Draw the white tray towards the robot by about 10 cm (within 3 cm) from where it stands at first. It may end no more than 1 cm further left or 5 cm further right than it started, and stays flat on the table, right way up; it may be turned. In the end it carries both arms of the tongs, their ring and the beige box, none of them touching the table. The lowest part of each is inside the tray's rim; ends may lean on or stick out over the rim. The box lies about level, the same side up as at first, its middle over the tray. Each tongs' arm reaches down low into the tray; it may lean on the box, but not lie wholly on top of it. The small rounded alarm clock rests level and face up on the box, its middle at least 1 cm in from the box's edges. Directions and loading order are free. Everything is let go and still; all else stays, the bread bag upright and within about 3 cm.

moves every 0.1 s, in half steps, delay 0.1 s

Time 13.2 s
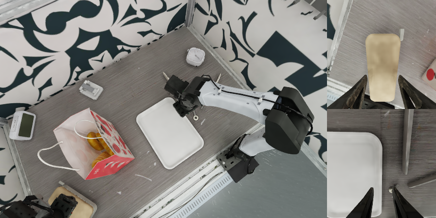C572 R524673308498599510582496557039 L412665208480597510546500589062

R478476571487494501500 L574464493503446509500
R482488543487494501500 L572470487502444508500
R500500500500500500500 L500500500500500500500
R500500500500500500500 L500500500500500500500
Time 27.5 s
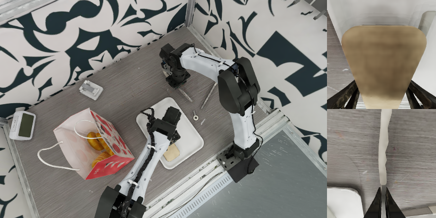C572 R518680340501600500577499564008 L501683270500600498584501554083

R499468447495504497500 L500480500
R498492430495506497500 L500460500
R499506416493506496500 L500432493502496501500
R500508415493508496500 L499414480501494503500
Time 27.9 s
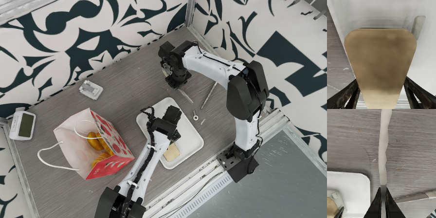C572 R517672333500600501577500564008 L502681271500600499584500554083

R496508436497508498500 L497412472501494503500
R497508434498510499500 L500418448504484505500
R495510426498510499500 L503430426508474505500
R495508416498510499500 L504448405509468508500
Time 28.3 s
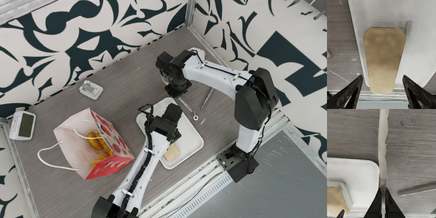C572 R517670321501600500578499562007 L501672268499600499582501558083

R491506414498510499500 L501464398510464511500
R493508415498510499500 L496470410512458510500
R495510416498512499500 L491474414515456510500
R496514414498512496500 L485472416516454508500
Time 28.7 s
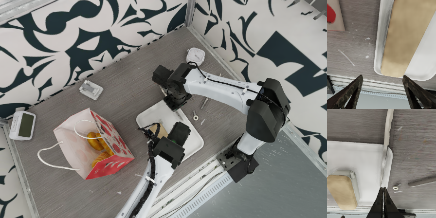C572 R515667307500600500579500561002 L502667252494600500573504568083

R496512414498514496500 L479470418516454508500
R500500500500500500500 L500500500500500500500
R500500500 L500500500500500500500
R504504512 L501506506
